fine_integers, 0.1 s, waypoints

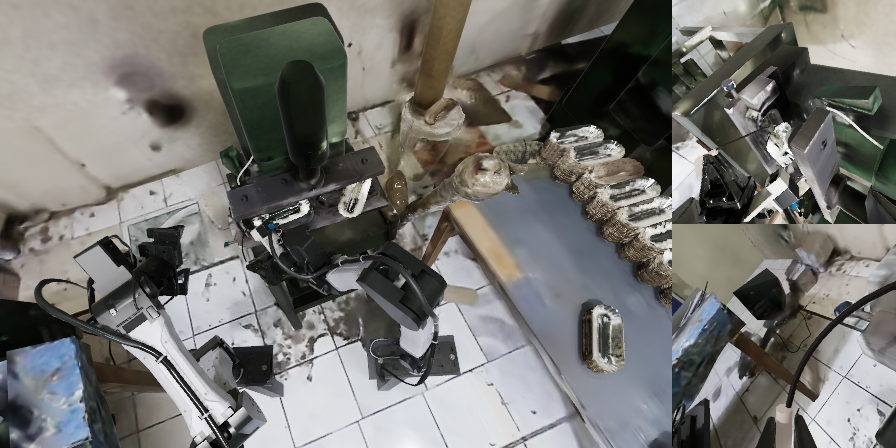R 232 165 105, 16 92 -36, 77 -34 -54, 8. L 200 267 286, 75 -11 -65, 65 -8 76, 92. Camera -128 -48 984, 47 0 -88, -5 -100 -2
23186,16508,10492,-18568,-7685,-7344,847,19953,26742,28605,18009,15771,7066,9180

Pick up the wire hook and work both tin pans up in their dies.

22335,15744,11246,-18503,-7772,-7338,0,19937,26654,28538,18001,15763,7018,9180
